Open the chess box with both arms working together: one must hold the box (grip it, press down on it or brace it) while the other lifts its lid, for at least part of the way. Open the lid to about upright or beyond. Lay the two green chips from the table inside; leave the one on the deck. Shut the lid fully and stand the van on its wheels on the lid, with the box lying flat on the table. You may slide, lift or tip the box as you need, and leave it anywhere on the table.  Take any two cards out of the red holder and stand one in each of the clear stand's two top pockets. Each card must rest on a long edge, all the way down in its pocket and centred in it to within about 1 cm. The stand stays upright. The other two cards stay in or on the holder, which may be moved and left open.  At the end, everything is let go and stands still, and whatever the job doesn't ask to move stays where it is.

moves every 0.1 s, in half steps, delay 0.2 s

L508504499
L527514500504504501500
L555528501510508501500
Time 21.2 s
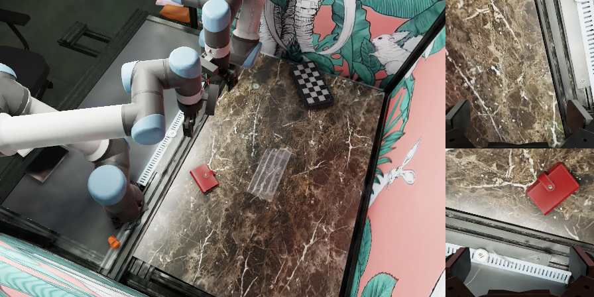C563 R476718378498600501487501401085 L497716419502600501421501562085

L587544504514512502500
L616560511517516505500
L632568520520516507500
L635572528521516510500
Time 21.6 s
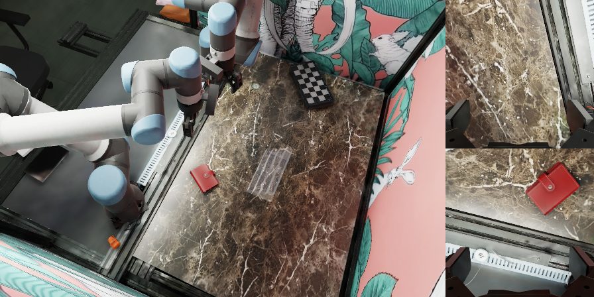C563 R476718378498600501487501401085 L504719418502600504423499564085

L624568531519516511500
L598556530515512510500
L567540524512508508500
L539528519506504505500
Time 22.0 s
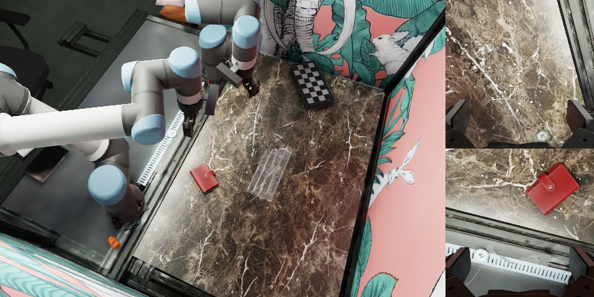C563 R476718378498600501487501401085 L519726421499599511428491569085

L521518513
L509512508
L505510507
L502508504
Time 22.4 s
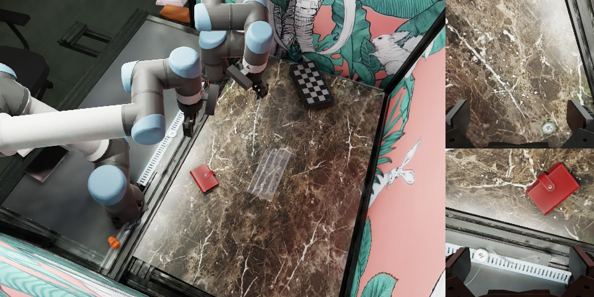C563 R476718378498600501487501401085 L524729422497599513430488570085

L502506504
L500506503
hold
hold
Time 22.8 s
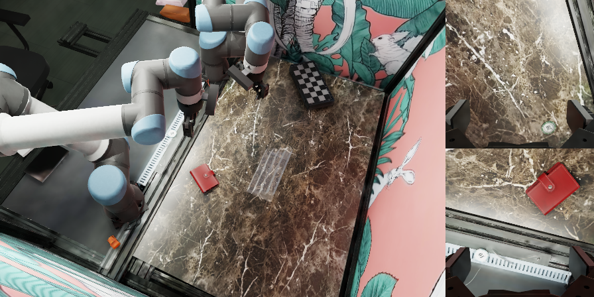C563 R476718378498600501487501401085 L524729423497599514430488570085

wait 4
L501498498
L511500496500502500500
L525504493499504502500
L542508489499508504500
L561514485498510506500
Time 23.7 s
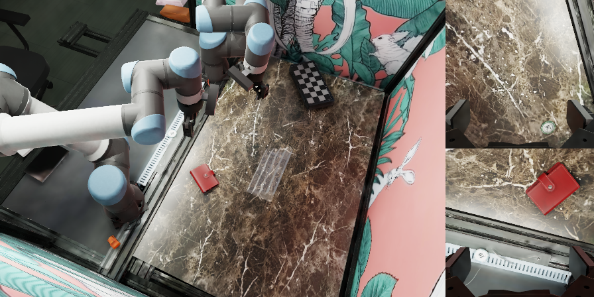C563 R476718378498600501487501401085 L525730423496599514430487570085

L582520482498514506500
L602526483496516507500
L622532488495518509500
L641538494494520510500
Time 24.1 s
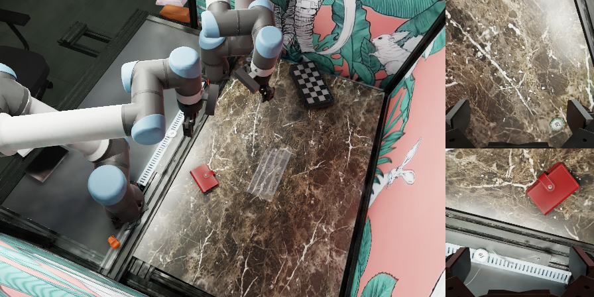C563 R476718378498600501487501401085 L531732422495599514433486573085

L660544502491522511500
L677552514491524511500
L689558527488526511500
L700566545488526511500
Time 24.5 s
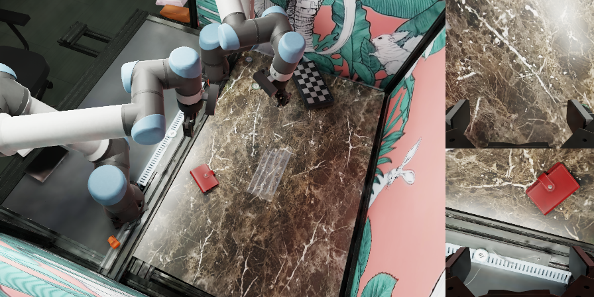C563 R476718378498600501487501401085 L547737421492599512440485578085

L705572563486528509500
L710578583485528508500
L709582601486528507500
L705586618485528505500
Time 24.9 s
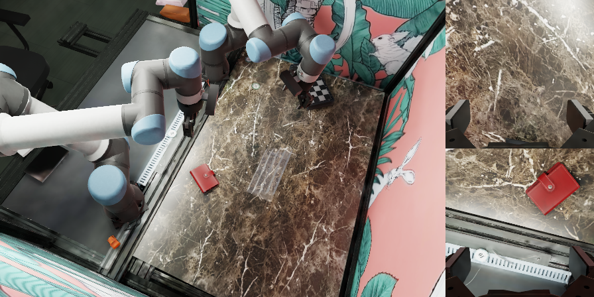C563 R476718378498600501487501401085 L570745425489599509449486585085

L697588633486526504500
L684590645486526504500
L670590655486524501500
L654586659486524501500
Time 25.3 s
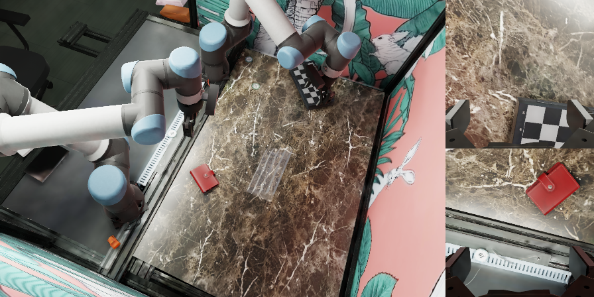C563 R476718378498600501487501401085 L594755438487599505460490591085

L636582657487522499500
L618576651487520499500
L599570639490518499500
L579560622490514499500
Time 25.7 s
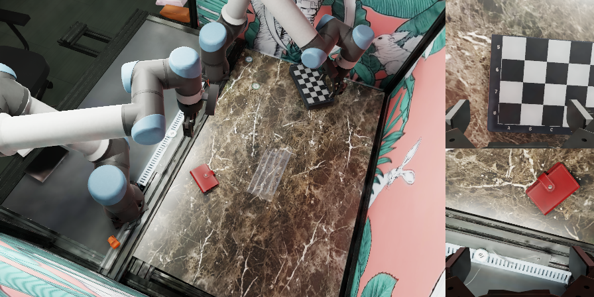C563 R476718378498600501487501401085 L613766457486599501469495595085

L561548601493512499500
L545534574496508499500
L530520548
L519512527
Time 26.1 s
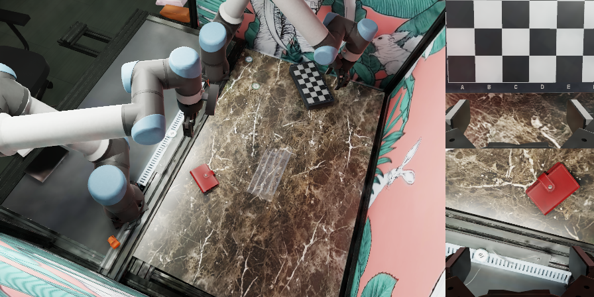C563 R476718378498600501487501401085 L623773472486599498475499597085

L511504515
L508502507
L505500504
L506498502
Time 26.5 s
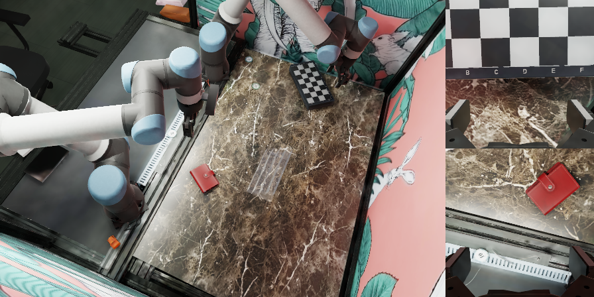C563 R476718378498600501487501401085 L625775476486599497477500597085

L504498501
L504498501
hold
hold
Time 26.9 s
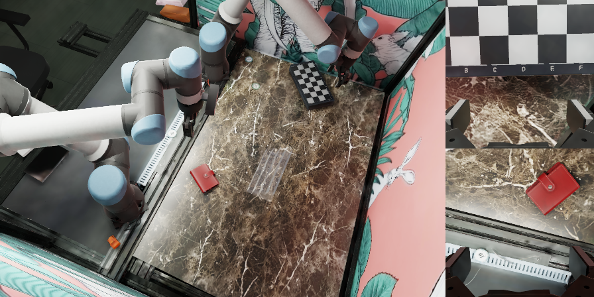C563 R476718378498600501487501401085 L625775476486599497477500597085

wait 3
L495512503
L490524505
L489534506500498500500
L485544508
L484548510500496500500
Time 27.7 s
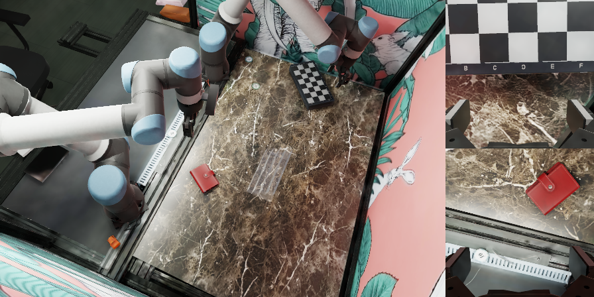C563 R476718378498600501487501401085 L626776476487599497477500597085

L484546510
L476538506
L466530502
L459522498
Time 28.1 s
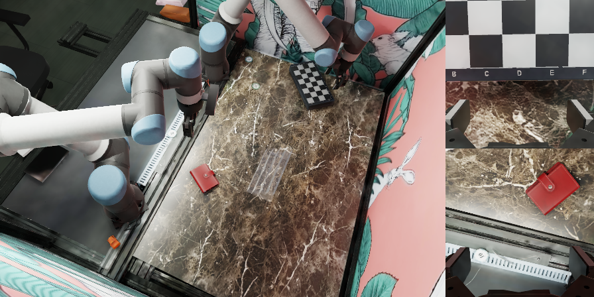C563 R476718378498600501487501401085 L624781477487599497476500597085

L461516495
L458510490
L457504489
L454502486
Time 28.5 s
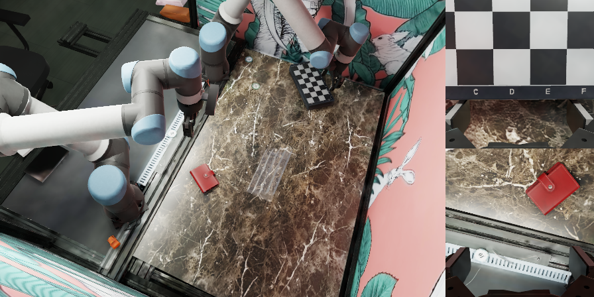C563 R476718378498600501487501401085 L621784478487599497475500597085

L457500486
L455498485
L455498485
L452496485
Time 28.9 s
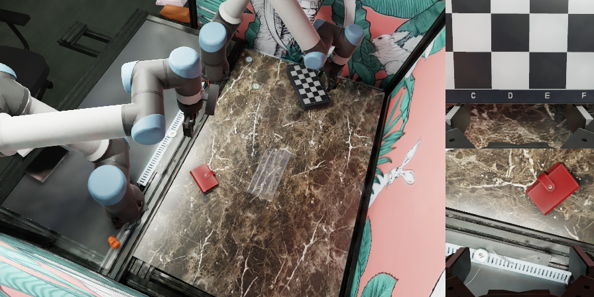C563 R476718378498600501487501401085 L616785477487599497475499597085

L457496486
L455496485
L454498486
L452498485
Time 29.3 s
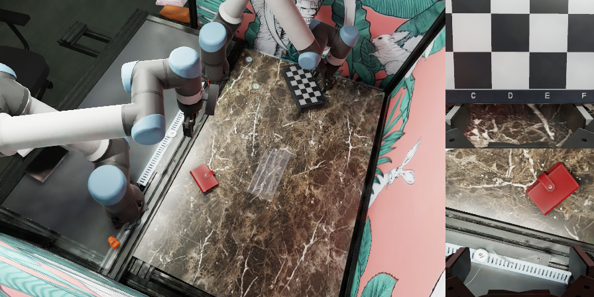C563 R476718378498600501487501401085 L611785475487599497475499597085

L457498486
L455498485
L454496486
L451496483
